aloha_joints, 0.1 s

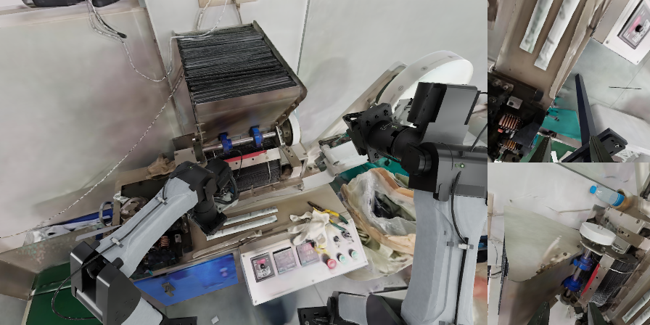R joints -12 77 117 -68 -23 59, 315 -258 486, 88 20 -43, -32 -41 -85, 34. L joints -35 94 88 -85 0 14, 235 93 188, 0 1 -100, -75 -67 0, 33. Camera -73 -6 832, 65 -2 -76, -6 -100 -3
[-0.608, 1.638, 1.540, -1.481, -0.006, 0.236, 0.36, -0.217, 1.341, 2.050, -1.195, -0.399, 1.035, 0.37]

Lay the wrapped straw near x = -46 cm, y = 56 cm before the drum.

done
